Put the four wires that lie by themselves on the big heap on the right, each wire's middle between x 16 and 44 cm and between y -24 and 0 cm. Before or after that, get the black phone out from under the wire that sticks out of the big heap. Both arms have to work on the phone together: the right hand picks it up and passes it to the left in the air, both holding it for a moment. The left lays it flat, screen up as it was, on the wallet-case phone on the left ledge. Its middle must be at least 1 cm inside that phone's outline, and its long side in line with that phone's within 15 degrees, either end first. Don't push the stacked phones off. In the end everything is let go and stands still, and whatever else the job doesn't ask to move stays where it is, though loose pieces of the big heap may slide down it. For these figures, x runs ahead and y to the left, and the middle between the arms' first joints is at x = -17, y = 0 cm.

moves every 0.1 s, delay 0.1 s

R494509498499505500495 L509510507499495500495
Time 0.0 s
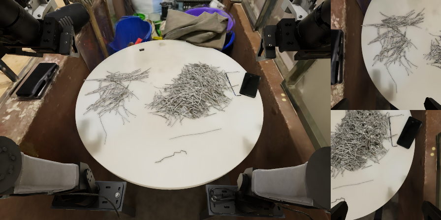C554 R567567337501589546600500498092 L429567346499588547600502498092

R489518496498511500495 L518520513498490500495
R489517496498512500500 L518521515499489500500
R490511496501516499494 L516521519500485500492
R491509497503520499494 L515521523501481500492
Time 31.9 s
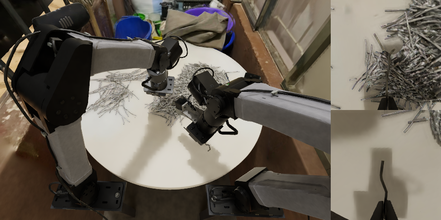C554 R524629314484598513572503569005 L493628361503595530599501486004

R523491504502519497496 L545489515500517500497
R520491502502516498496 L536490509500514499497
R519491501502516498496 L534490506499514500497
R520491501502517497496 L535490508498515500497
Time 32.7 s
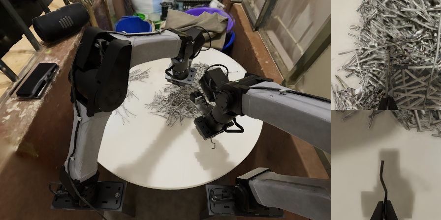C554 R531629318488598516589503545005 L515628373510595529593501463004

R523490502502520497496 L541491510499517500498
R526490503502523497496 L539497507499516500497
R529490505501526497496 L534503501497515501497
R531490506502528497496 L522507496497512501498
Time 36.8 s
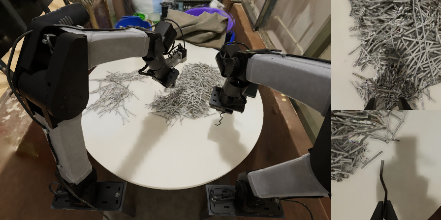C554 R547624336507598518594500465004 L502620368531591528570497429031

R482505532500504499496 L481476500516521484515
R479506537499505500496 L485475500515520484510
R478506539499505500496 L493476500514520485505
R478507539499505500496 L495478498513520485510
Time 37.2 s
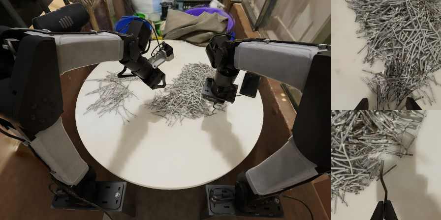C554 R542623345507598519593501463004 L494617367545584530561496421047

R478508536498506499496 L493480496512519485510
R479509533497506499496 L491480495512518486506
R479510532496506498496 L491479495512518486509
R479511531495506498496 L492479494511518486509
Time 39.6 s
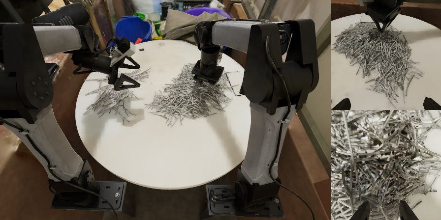C554 R541627371513598514586496450038 L475604363586550509509502400090

R546487510511495498514 L500497496497501495500
R545487511512495498507 L500497496497501495500
R545487511512494498514 L500497497496501495500
R545486512513494497514 L500496497496501494500
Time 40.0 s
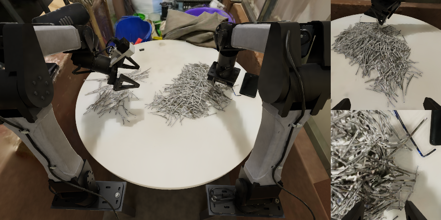C554 R554629371515597517586496449052 L475604363587549508508502400090

R544486512513494497507 L500497497497501495500
R544486513513494498514 L500497497498501497500
R543486513513494498514 L501498498
R543486513513494498508
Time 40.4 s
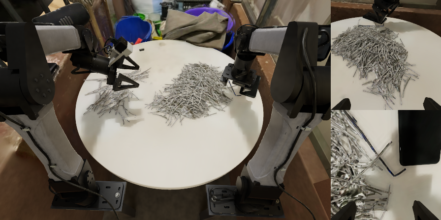C554 R571630371518596522586495450075 L475603362589546506507499400090

R538489513513493499511 L500500500
R532490513512493499511
R525491513512493499506
R520492513511494499500
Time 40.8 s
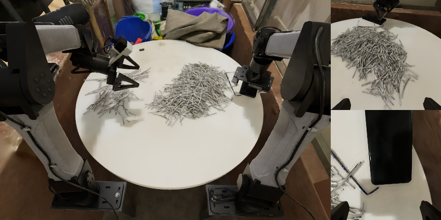C554 R585632372520594526587496450089 L475602362589545505507498400090

R513493512510494500500 L499501500
R509495511509495500500 L499501500500500500500
R505499510508495500500
R504501509507496501500
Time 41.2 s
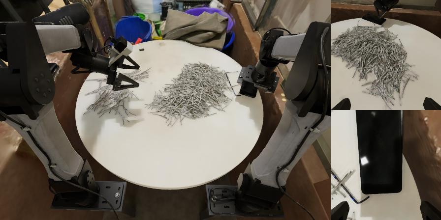C554 R589632373520593530588496452089 L475602362589545505507499400090

R504502509506497501500
R504503509506497501500
R504506508505497501500
R503508506505497501500
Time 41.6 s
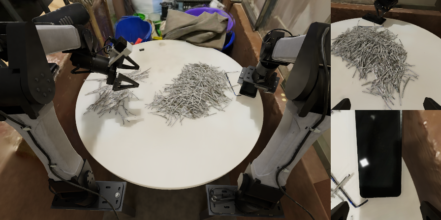C554 R590633374521592532588497453089 L475603362589545505507499400090

R503507506504497501500
R502504506504497502500
R501501507504497502500
R501500507505497502500
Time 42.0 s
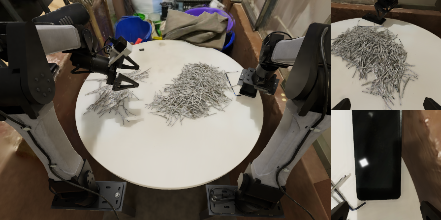C554 R591635373521592532588497453089 L475603362589545505507499400090

R501500507505497501500
R501500507505497501500
R500500506503498501500
R500499504
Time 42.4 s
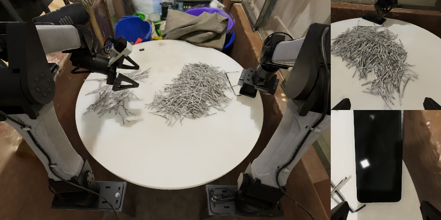C554 R591635374520592534589498454089 L475603362589545505507498400090

R500499503
hold
hold
hold
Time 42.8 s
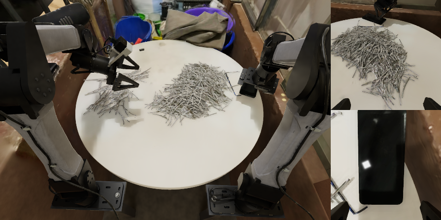C554 R591635375518591536589500455089 L475603362589545505507498400090

hold
R499508503
R498516507
R498522506
R498524504
R499518502
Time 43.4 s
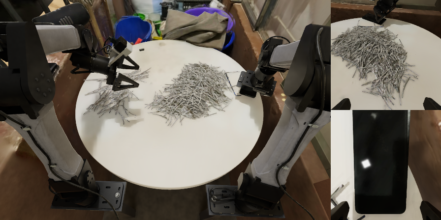C554 R591639376518592535589499455089 L475603362589545505507498400090

R499515502
R499508502
R499504501
R498504499
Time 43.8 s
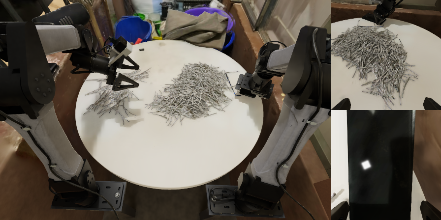C554 R591644377518591536589500455089 L475603362589545505507498400090

R498504498
R498504497499500500471
R497504497499500500471
R498504496499500500484
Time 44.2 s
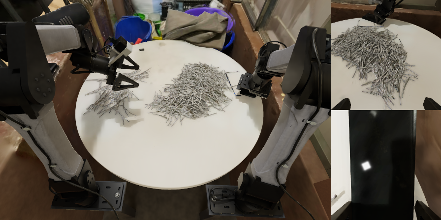C554 R591644377518591537589500455076 L475603362589545505507498400090

R497503496499500500490
R497504496499500500490
R498504496498500500490
R497495496
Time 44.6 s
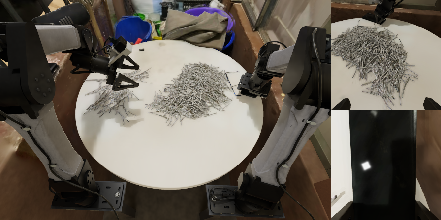C554 R592644378519591538589500455071 L475603362589545505507498400090

R498486496
R497470496
R498455496
R498437498
R499423499
R500429504505500498490
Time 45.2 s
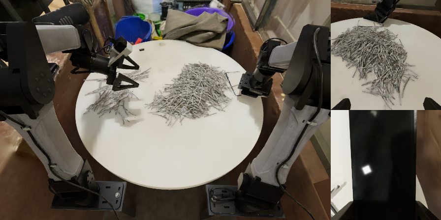C554 R591640375517593532589499455071 L475603362589545505507498400090

R501442505506500498490
R500460502505500498490
R500469502504500499490
R500469505505500498490
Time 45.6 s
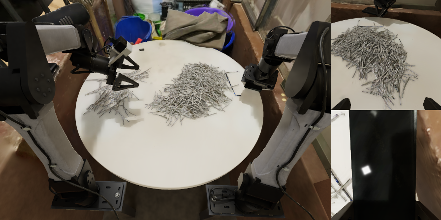C554 R591632375517593532590499455071 L475603362589545505507498400090

R501468507506500498490
R501468508507500498490
R502473507507501498490
R501484505504501498490
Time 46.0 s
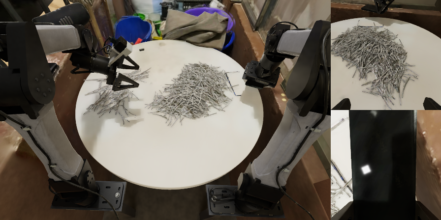C554 R591626376517592534590500456071 L475603362589545505507498400090

R500497502
R500505500
R502506498
R503506499
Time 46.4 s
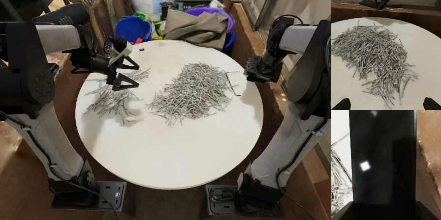C554 R590623377518591537590500456071 L475603362589545505507498400090

R503506499
R502506499
R502506499
R501506500
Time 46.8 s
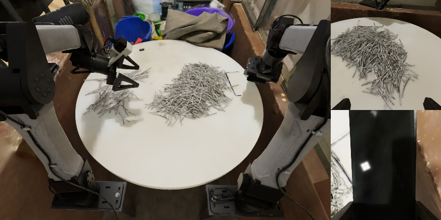C554 R591623377519591537589500455071 L475603362589545505507498400090

R501505500
R501505500
R492500499499494501490
R484495498500487501490
R473487496500480501490
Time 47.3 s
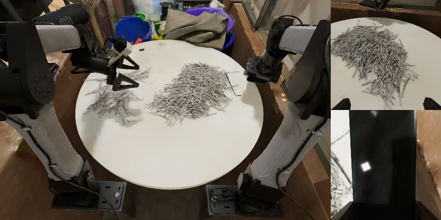C554 R591623377519591536590499456071 L475603362589545505507498400090

R464481494500474501490
R456475492500470502490
R455468490502469502490
R455467489502468502490
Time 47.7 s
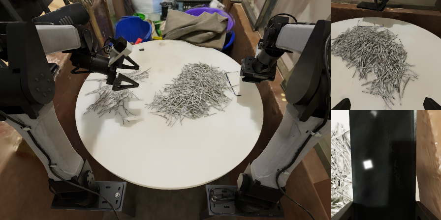C554 R584621376512592537597498474071 L475603362589545505507498400090

R455468489502468502490
R455472489501468502490
R455473490502468503490
R455472491503468503490
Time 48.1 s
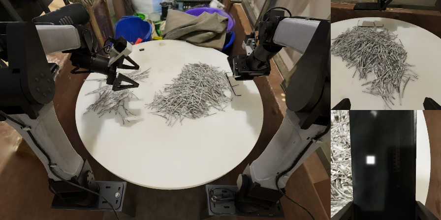C554 R573617374502593537600498501071 L475603362589545505507498400090

R455471492504468503490
R454473492505467504490
R454475492505467504490
R455478491504467504490
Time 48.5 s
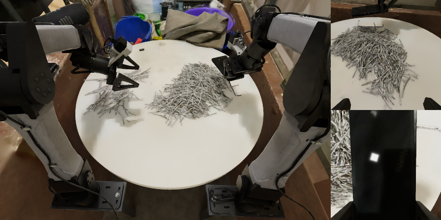C554 R563614373491593535596499528071 L475603362589545505507498400090

R455478490504467505490
R454479490504467505490
R454481489503468505490
R453484488503468506490
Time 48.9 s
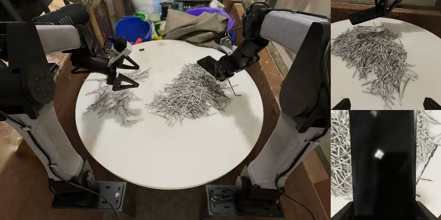C554 R554613372483593532586498550071 L475603362589545505507498400090

R453486488502468506490
R454489487500468506490
R454491487499467506490
R454495486498467506490
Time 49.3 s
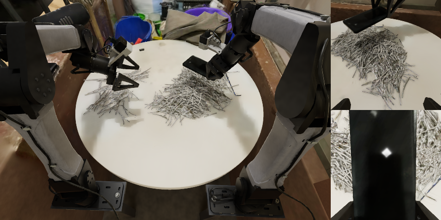C554 R542609371474592529567496574071 L475603362589545505507498400090

R454499483496468506490
R455499481496468506490
R455498481496468507490
R456497481496468507490
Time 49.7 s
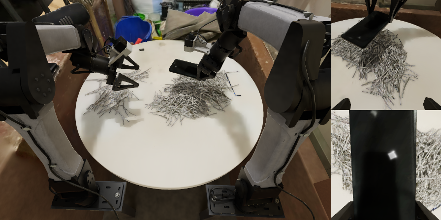C554 R531608370468593521544495590071 L475603362589545505507498400090

R458497481495470507490
R466498481494476507490
R470498480494479506490
R474498479494482506490
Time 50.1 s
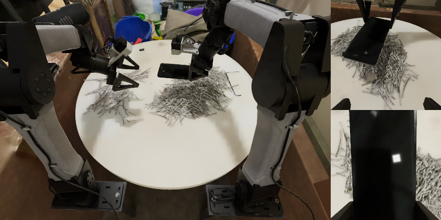C554 R522608370465593514522494597071 L475603362589545505507498400090

R475497480494483506490
R476498481493485507490
R480498482493488507490
R481499482493489507490
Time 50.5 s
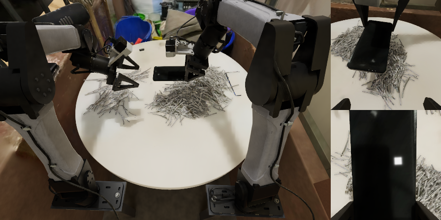C554 R518608369464593509508494599071 L475603362589545505507498400090

R481498481493489507490
R479498481493488507490
R479498481493488507490
R482498481492491507490
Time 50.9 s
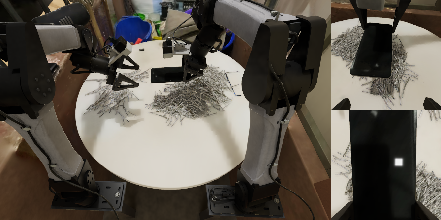C554 R516608369464593506502494600071 L475603362589545505507498400090

R485498482492493507490
R488498483492495507490
R489498483492495507490
R488498483492495507490
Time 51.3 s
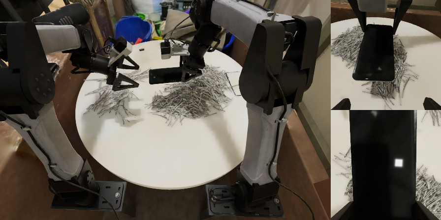C554 R514608369464593505498494600071 L475603362589545505507498400090

R488498483492496507490
R490498485493497506490
R491498488495497505490
R494498492497498504490
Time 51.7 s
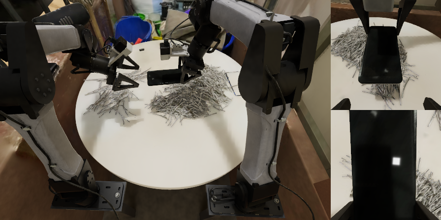C554 R512608366461592499495499600071 L475603362589545505507498400090

R496499496
hold
hold
hold
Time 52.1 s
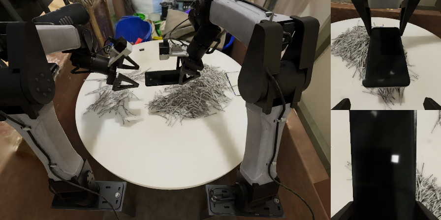C554 R511607364458591497494501600071 L475603362589545505507498400090

hold
L508503500
L516507501500499500500
L523510501501498501500
L526509502
